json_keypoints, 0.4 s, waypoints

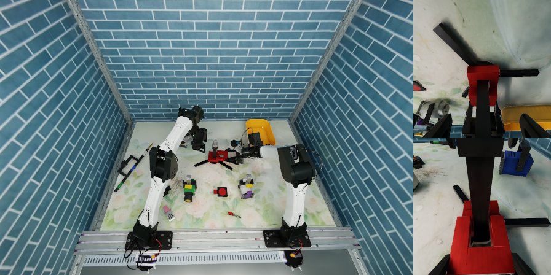R 414 -73 52, 11 90 -42, 99 -12 1, 62. L 434 57 124, -4 -39 -92, 99 -12 1, 75. Camera -127 61 877, 64 -2 -77, -2 -100 1
{"right": {"points": [400.5, -180.5, 102.3, 373.5, -67.7, 51.1, 454.9, -77.6, 52.1]}, "left": {"points": [438.3, 103.8, 234.2, 480.8, 51.4, 124.3, 386.7, 62.9, 123.3]}}

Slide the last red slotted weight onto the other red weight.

{"right": {"points": [403.1, -169.9, 104.6, 396.5, -59.3, 54.4, 437.0, -64.0, 55.2]}, "left": {"points": [438.3, 103.8, 234.2, 480.7, 51.2, 124.3, 386.5, 62.7, 123.4]}}
